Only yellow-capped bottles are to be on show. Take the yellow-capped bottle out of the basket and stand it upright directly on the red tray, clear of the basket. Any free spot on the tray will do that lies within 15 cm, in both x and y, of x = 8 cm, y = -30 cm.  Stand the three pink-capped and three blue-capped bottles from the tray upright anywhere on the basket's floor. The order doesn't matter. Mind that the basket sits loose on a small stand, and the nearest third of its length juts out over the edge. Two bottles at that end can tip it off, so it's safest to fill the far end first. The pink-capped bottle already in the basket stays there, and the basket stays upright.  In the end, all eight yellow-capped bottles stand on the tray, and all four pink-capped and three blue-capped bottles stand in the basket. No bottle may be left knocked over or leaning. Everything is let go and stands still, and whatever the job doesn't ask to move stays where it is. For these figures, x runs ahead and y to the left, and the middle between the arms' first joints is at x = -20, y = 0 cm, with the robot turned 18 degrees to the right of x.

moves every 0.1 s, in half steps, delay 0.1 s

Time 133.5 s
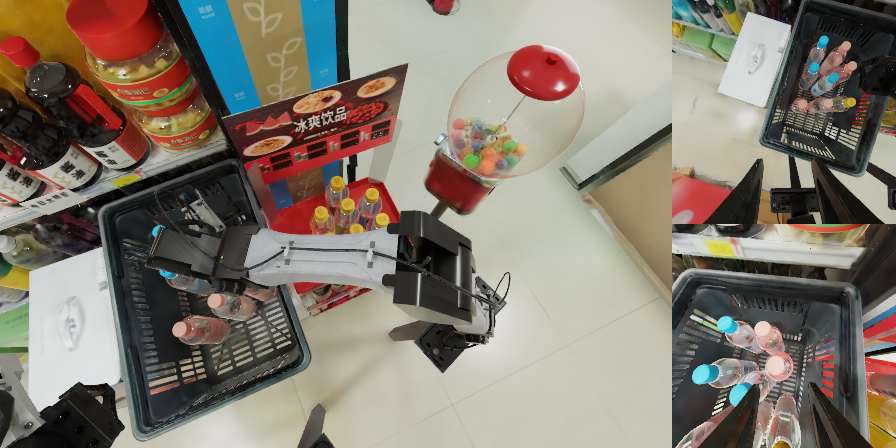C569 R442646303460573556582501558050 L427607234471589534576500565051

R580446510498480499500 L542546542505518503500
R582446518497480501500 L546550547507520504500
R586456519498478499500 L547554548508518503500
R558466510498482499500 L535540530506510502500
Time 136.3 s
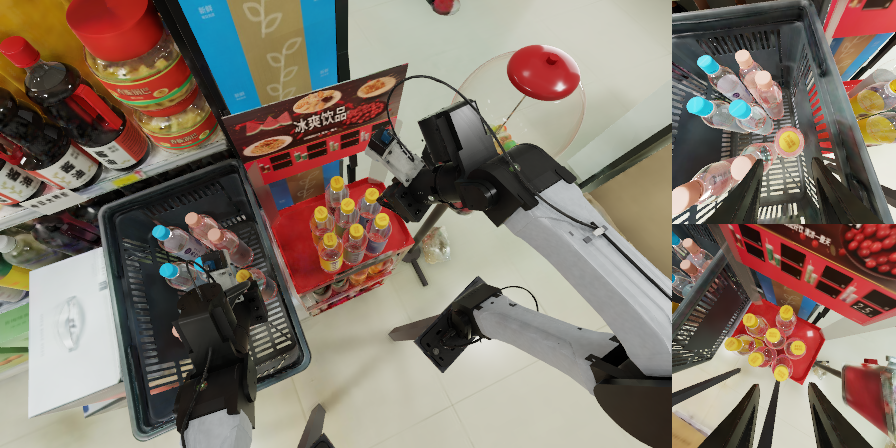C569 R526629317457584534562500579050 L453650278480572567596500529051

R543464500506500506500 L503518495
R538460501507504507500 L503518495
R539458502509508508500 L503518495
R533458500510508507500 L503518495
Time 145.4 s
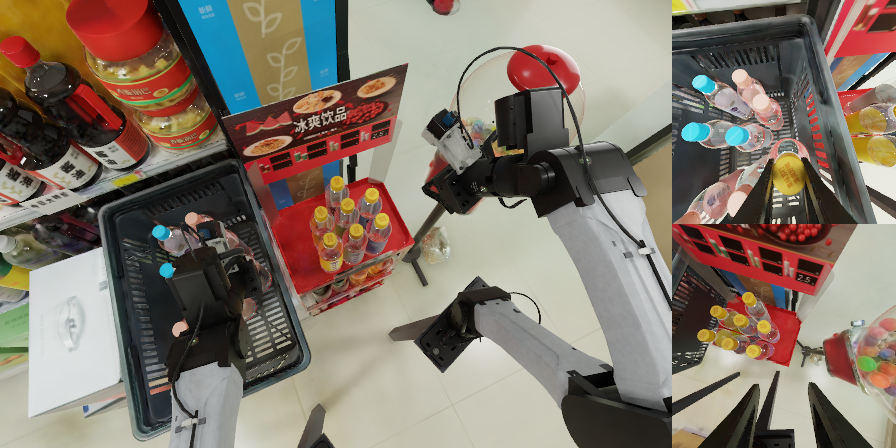C569 R545625320464584541576501565050 L451646288481574564596500529029

R496476495507496504500 L486324517528498509490
R494476494507496504500 L491358511525498509490
R494476494507496504500 L492340502523498508490
R496476495507496504500 L493324500520494506490
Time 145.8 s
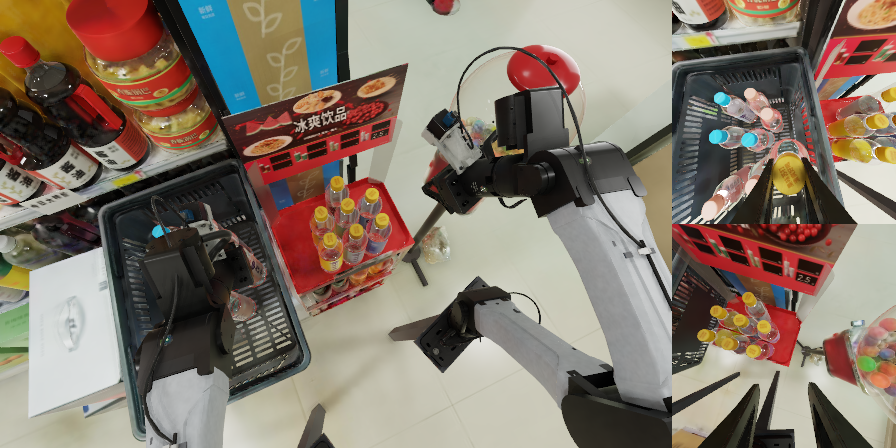C569 R545625320464584541576501565050 L450632290481574565596500529029

R496476495507496504500 L493344503522494507490
R496476495507496504500 L490336508526490508490
R496476495507496504500 L494332498520488506490
R494476494507496504500 L499316494517486504490
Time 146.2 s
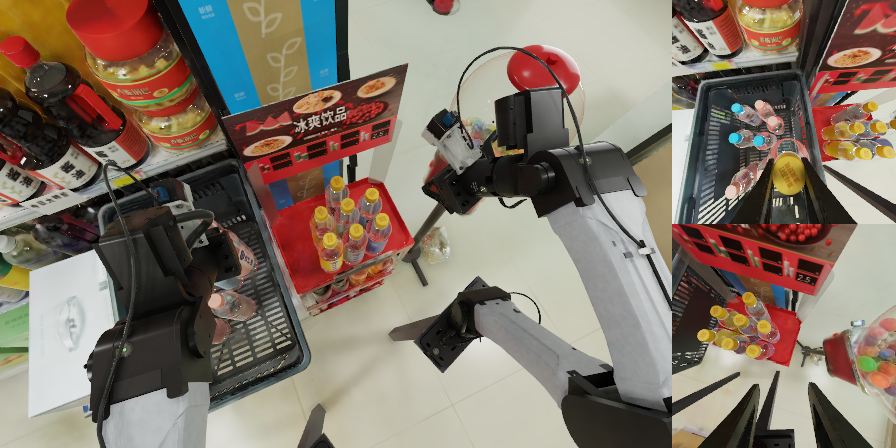C569 R545625320464584541576501565050 L450614289479573565595500531029

R494476494507496504500 L497356508521488504490
R496476495507496504500 L518368517521492504490
R496476495507496504500 L541380518512496501490
R496476495507496504500 L563402528512500501490
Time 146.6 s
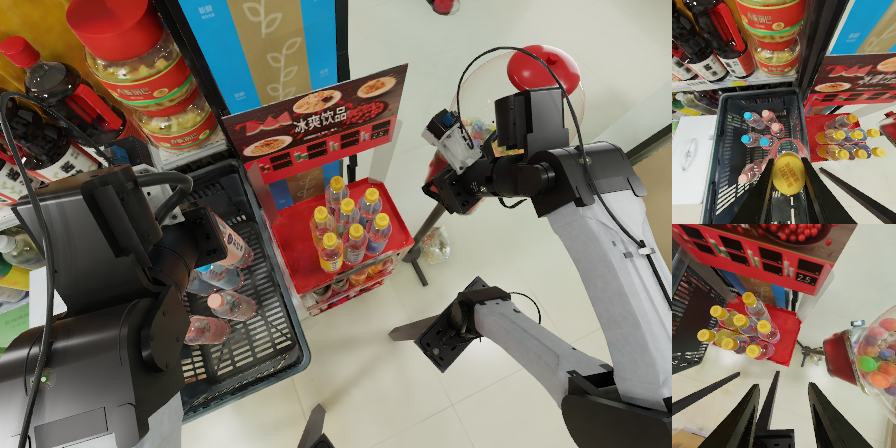C569 R545625320464584541576501565050 L452595290476572565594501533029

R496476495507496504500 L568414538519502501490
R494476494507496504500 L568434535516502501490
R494476494507496504500 L541454518512500501490
R496476495507496504500 L534468528513498502490
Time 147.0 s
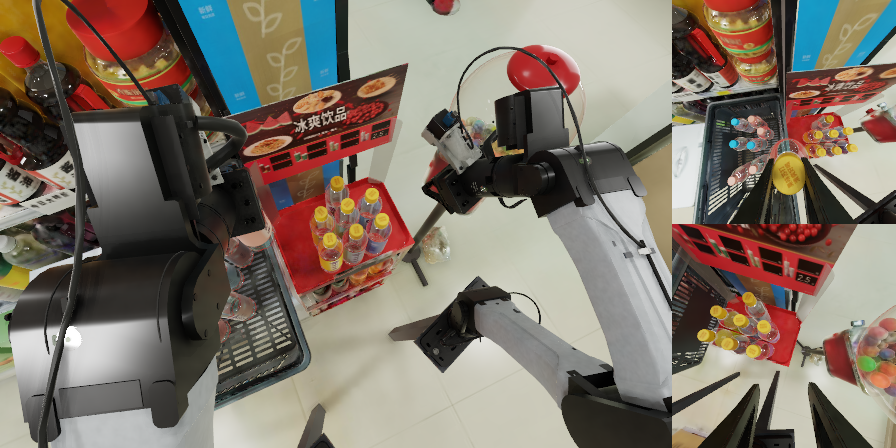C569 R545625320464584541576501565050 L466586297481572567596500527029

R496476495507496504500 L536474536513496502490
R496476495507496504500 L546476547516496501490
R494476494507496504500 L536474536514496500490
R494476494507496504500 L515490536513492499490
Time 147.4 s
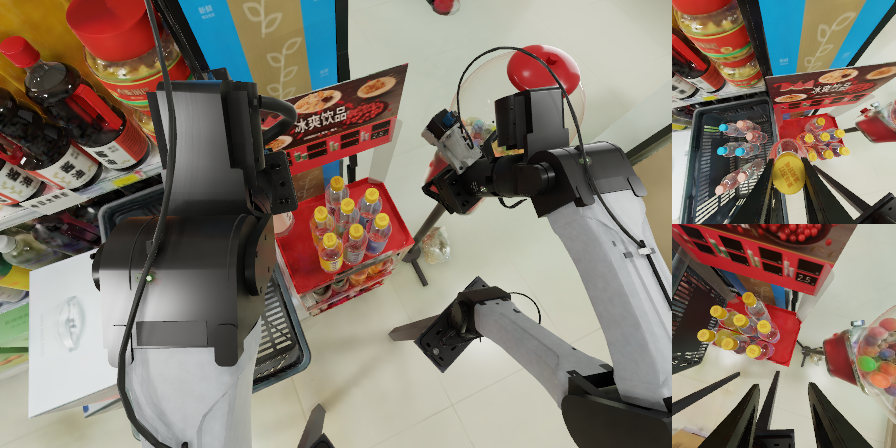C569 R545625320464584541576501565050 L474589304483572568597500524029

R496476495507496504500 L495500540512488501490
R496476495507496504500 L489516546511486502490
R496476495507496504500 L491516532508486503490
R494476494507496504500 L483530529504484501490
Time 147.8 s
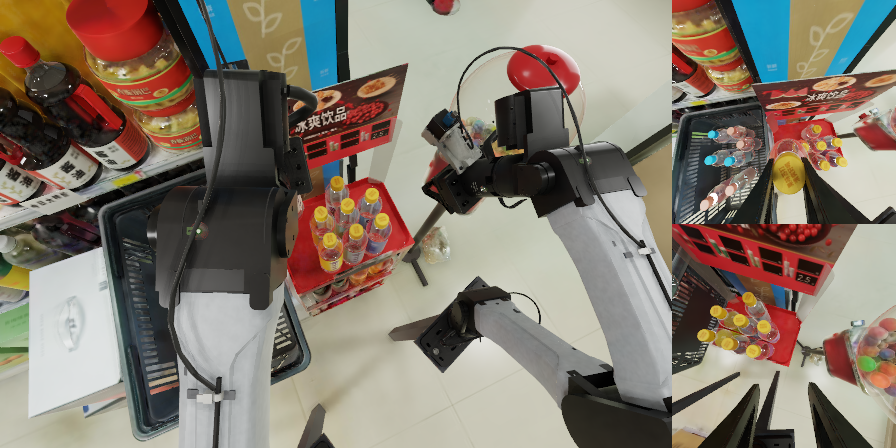C569 R545625320464584541576501565050 L476593312482570569597499525029

R494476494507496504500 L472540532504482501490
R496476495507496504500 L461548541506478502490
R496476495507496504500 L465538527503480502490
R496476495507496504500 L467546517503482502490
